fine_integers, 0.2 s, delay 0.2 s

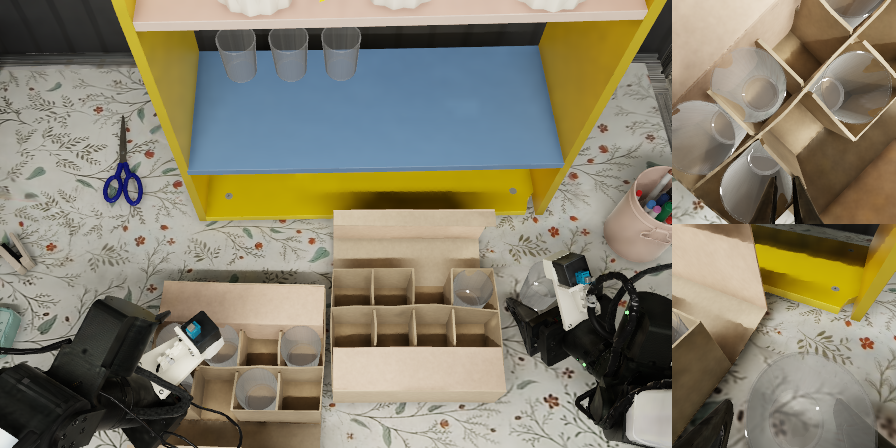R 322 -284 30, 78 38 -49, 44 -90 0, 71. L 177 177 80, 23 -31 -92, -74 -67 4, 10. Camera 2 -8 869, 46 0 -89, -1 -100 0
32220,-28440,3044,-24643,-5753,-14487,7138,17715,17715,8005,26558,-11668,5031,1021

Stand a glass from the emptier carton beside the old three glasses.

32300,-28872,3167,-24711,-5392,-14614,7257,17660,18097,7465,26984,-11755,5285,936
